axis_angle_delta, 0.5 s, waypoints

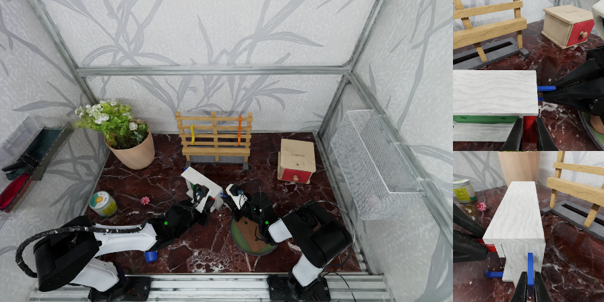R 297 -57 97, 58 77 -27, 80 -60 0, 5. L 274 3 120, 73 -54 -42, -59 -81 1, 12. Camera -111 -71 898, 63 1 -78, 0 -100 -1

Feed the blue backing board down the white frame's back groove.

right position: 0.1 -0.3 0.0; rotation: -0.99 0.14 -0.10 0.4; gripper: 0.0
left position: 0.8 0.3 -0.1; rotation: 0.36 -0.35 0.86 1.5; gripper: 0.0
